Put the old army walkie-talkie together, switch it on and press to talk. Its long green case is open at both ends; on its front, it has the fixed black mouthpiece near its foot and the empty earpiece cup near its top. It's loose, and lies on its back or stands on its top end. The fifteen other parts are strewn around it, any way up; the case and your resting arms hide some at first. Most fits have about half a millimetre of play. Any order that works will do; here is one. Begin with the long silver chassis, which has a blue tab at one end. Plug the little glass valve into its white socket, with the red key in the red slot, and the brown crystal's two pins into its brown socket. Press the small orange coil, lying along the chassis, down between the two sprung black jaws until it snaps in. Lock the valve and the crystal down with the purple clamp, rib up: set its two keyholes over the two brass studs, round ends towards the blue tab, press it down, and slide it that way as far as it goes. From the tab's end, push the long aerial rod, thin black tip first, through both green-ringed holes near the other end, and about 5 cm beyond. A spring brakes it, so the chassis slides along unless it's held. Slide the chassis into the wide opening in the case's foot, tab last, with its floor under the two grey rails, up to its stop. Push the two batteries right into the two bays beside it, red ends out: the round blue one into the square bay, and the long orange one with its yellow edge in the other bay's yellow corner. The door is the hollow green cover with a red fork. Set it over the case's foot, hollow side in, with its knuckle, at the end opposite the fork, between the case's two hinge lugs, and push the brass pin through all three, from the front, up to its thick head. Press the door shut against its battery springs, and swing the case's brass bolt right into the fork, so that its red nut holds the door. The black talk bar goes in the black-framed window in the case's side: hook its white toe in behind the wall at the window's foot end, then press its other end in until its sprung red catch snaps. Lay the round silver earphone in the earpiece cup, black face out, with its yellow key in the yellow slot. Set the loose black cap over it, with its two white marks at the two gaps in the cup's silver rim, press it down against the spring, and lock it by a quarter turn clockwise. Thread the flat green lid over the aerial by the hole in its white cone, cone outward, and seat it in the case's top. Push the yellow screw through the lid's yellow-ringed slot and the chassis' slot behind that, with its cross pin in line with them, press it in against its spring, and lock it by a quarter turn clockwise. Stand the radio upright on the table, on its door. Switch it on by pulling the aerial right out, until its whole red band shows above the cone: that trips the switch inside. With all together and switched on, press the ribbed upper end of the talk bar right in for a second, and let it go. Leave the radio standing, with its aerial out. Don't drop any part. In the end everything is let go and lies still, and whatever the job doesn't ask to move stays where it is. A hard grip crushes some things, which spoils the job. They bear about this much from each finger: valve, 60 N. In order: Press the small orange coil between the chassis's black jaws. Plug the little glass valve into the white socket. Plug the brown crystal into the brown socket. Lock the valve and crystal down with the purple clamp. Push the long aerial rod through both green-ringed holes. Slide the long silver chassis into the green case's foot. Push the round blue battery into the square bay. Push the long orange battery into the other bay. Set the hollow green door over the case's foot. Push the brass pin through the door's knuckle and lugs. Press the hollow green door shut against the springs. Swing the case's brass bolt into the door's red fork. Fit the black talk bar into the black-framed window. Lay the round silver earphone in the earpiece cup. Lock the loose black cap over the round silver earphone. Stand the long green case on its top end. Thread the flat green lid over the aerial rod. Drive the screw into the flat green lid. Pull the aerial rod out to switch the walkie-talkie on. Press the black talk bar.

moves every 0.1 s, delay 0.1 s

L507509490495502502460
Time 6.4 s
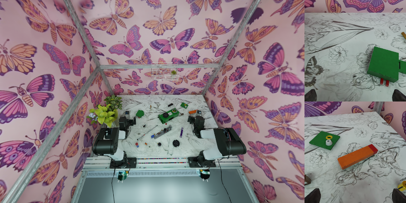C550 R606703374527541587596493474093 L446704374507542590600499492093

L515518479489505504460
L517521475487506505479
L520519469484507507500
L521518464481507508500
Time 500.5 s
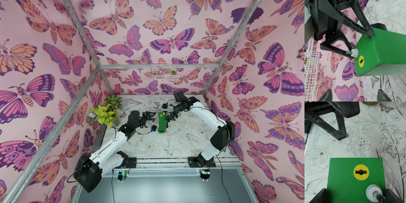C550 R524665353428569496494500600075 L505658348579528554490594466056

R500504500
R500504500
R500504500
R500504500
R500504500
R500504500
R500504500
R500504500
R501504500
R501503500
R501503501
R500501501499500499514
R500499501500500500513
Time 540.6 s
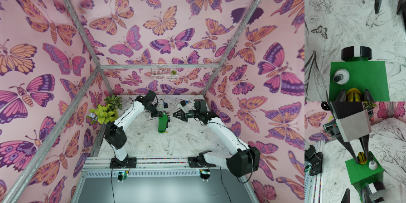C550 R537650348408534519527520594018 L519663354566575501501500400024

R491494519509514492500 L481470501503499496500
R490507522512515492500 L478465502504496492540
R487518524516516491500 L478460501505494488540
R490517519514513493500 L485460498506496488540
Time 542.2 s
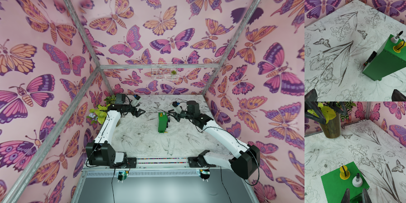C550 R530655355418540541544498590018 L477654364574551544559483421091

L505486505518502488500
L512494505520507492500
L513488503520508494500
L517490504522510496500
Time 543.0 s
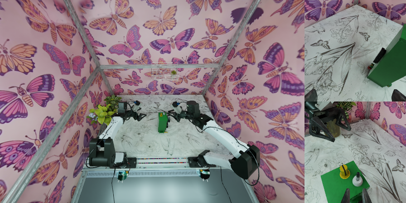C550 R530655355418541541544498590018 L482673366580544542552486416091

L524495498523516496500
L526487494522517492500
L528482490522519489500
L532477482520522485500
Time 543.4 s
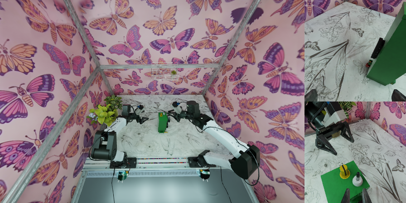C550 R530655355418541541544498590018 L488681364585539535541491409091

L533474475518523482500
L533466473517523481500
L531463474516521481500
L526463478514519483500
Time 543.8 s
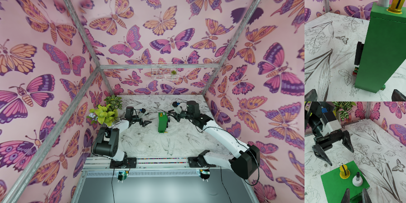C550 R530655355418541541544498590018 L497682358594526521524492403091

L522466483513515485500
L519468487512512488500
L517470488511510490500
L515471489511509491500
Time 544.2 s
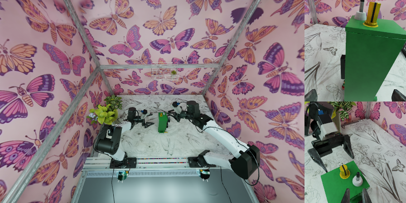C550 R530655355418541541544498590018 L502680355598517513514493401091

L513473490510508492500
L512476490510508493500
L512476489510507493500
L512477489509507493500
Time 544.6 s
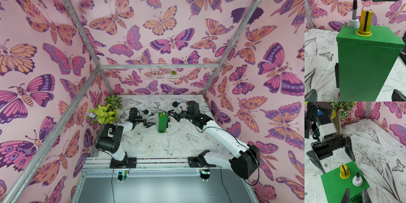C550 R530655355418541541544498590018 L506679354599514510511493401091

L509477490509506494500
L505477493509505494500
L503477494509505495500
L503479493509505495500
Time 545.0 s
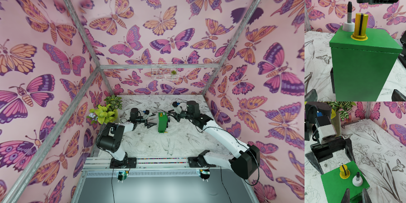C550 R530655355418541541544498590018 L507679353599512509509493401091

L502479493509505496500
L502479493509505496500
L502481494508504496500
L502482495508503497500
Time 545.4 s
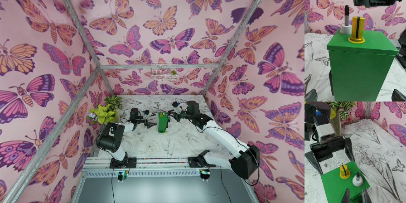C550 R530655355418541541544498590018 L507677352599510506507495400091

L501485497506502498500
L501490498504501499500
L500496501
L500500502
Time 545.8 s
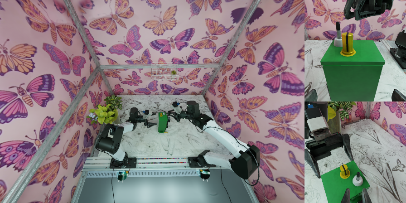C550 R530655355418541541544498590018 L508674351600507504504500400091

L500500502
L500500502
L500500502
L500500502
L500501502
L500502501
L500502501
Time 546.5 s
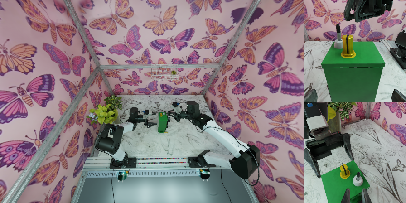C550 R530655355418541541544498590018 L508673351600507504504501400091

L500502501
L500502501
hold
hold
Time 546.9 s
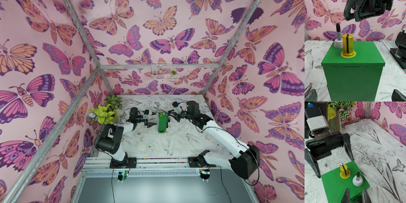C550 R530655355418541541544498590018 L508673351600507504504501400091

L510502502
L519502502500499499500
L519502502
L518502504
L515500507500497499500
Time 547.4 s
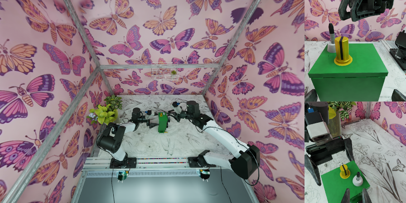C550 R530655355418541541544498590018 L513674351600508504504501400091

L516500506
L512500505
L509501505
L508501505
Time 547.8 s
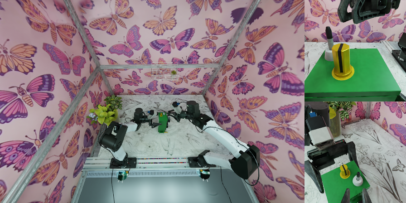C550 R530655355418541541544498590018 L517674351600507505504501400091

L509501504
L510501503
L510501503
L508501503
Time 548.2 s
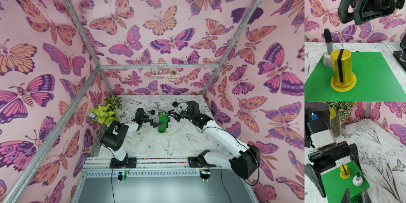C550 R530655355418541541544498590018 L520674352600507505505502400091

L505502503
L503501503
L502501503
L502501502
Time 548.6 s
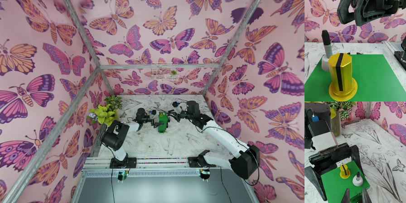C550 R530655355418541541544498590018 L521674352600508505505502400091

L501501502
L501501502
hold
hold
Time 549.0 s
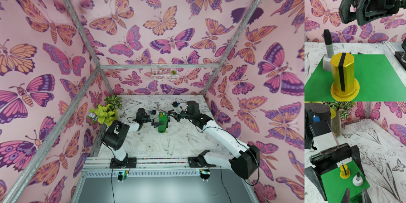C550 R530655355418541541544498590018 L521675352600507506506501400091

hold
hold
hold
L500501500500500500494
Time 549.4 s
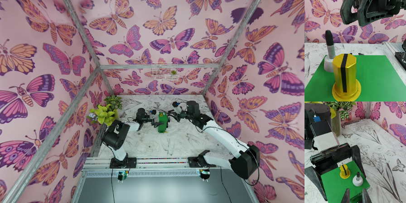C550 R530655355418541541544498590018 L521674352600507506506501400091

L500501500500500500494
L500501499500500500488
L500500499500500500488
L500500499500500500488
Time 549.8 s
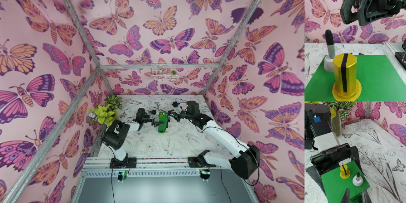C550 R530655355418541541544498590018 L522674352600507506506501400076

L500500500500500500488
L500500500500500500488
L499501500500500500488
L499500500500500500494
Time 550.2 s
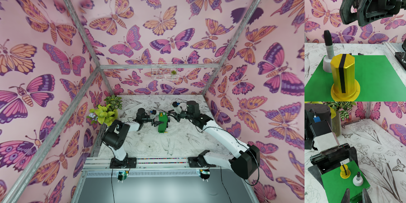C550 R530655355418541541544498590018 L522674352600507506506501400072

L500500500500500500494
L500500500500500500494
L500500500500500500504
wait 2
R495503505
R490506508500501501500
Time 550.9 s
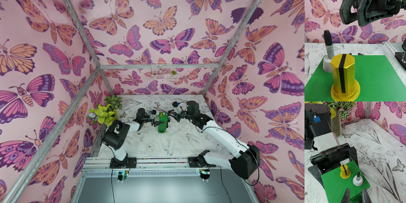C550 R530655355418541541544499590018 L522674352600507506506501400072

R487506510
R489501509
R490497509503502502500
R492496509503502502500
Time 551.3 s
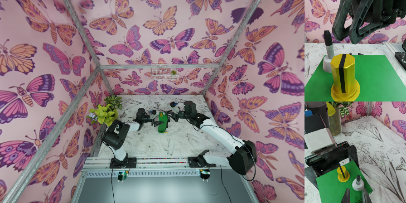C550 R527659356419542539544501590018 L522674352600507506506501400072

R491497509503502502500
R491497508504502501500
R491496508504502501500
R491495508504502501500
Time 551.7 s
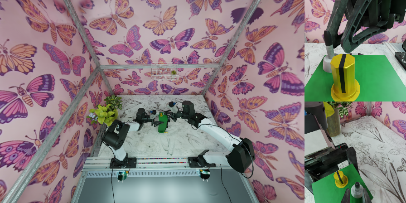C550 R525661358419542540544501590018 L522674352600507506506501400072

R494494508504502502500
R496492507504502502500
R497492505504502502500
R497492505503501501500
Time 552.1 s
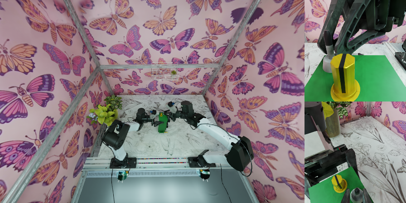C550 R524661359419542540545501589018 L522674352600507506506501400072

R498493504503501501500
R498493504503501501500
R498492503503501501500
R498493503503501501500
